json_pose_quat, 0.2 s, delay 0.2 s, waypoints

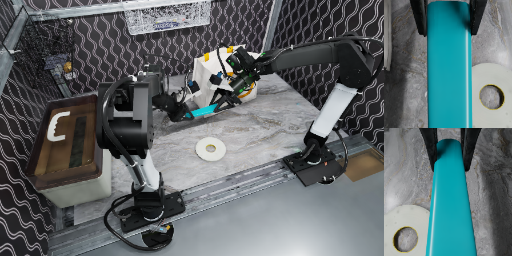R 250 -8 157, -1 76 -65, 100 1 -1, 37. L 247 94 148, 1 -72 -70, -100 -3 2, 26. Camera -315 287 688, 66 -24 -72, -34 -94 0
{"right": {"position": [0.250, -0.008, 0.157], "rotation": [0.300, -0.641, -0.642, -0.294], "gripper": 0.037}, "left": {"position": [0.247, 0.094, 0.148], "rotation": [0.278, 0.665, -0.638, 0.272], "gripper": 0.026}}

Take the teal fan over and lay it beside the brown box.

{"right": {"position": [0.250, -0.009, 0.155], "rotation": [0.300, -0.647, -0.639, -0.290], "gripper": 0.066}, "left": {"position": [0.249, 0.092, 0.152], "rotation": [0.277, 0.657, -0.642, 0.282], "gripper": 0.000}}
